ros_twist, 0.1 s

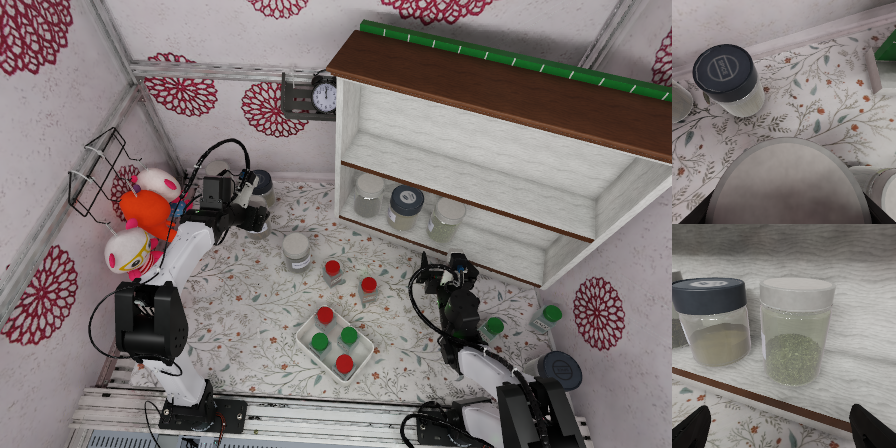R 367 -267 185, 100 -1 -7, -1 -100 1, 93. L 493 243 177, 67 -26 -70, -35 -94 2, 80. Camera -91 -3 982, 57 2 -82, 5 -100 1

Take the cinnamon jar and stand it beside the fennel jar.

right_twist: {linear: {x: -0.050, y: 0.024, z: 0.036}, angular: {x: 0.01, y: -0.06, z: 0.15}}
right_gripper: {position: 0.093}
left_twist: {linear: {x: -0.018, y: -0.025, z: 0.080}, angular: {x: -0.01, y: -0.05, z: -0.18}}
left_gripper: {position: 0.066}
